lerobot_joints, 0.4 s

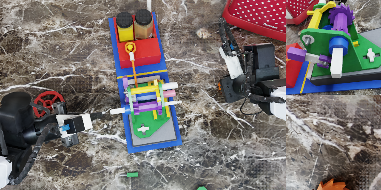R joints 9 92 45 -12 -6 -11, 354 -229 28, 47 18 -86, 36 -93 0, 17. L joints -13 70 14 26 51 50, 235 114 107, 35 -89 -30, -89 -22 -40, 0. Camera 1 -2 853, 36 1 -93, 0 -100 -1
{"right_j1.pos": 9.2, "right_j2.pos": 92.4, "right_j3.pos": 44.7, "right_j4.pos": -12.4, "right_j5.pos": -6.0, "right_j6.pos": -10.8, "right_grip.pos": 18, "left_j1.pos": -12.8, "left_j2.pos": 69.9, "left_j3.pos": 14.0, "left_j4.pos": 26.0, "left_j5.pos": 51.0, "left_j6.pos": 49.9, "left_grip.pos": 0}

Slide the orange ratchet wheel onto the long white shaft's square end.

{"right_j1.pos": 7.1, "right_j2.pos": 86.6, "right_j3.pos": 45.9, "right_j4.pos": -16.5, "right_j5.pos": -16.9, "right_j6.pos": 3.8, "right_grip.pos": 0, "left_j1.pos": -18.0, "left_j2.pos": 72.3, "left_j3.pos": 14.7, "left_j4.pos": 31.0, "left_j5.pos": 46.4, "left_j6.pos": 46.3, "left_grip.pos": 0}
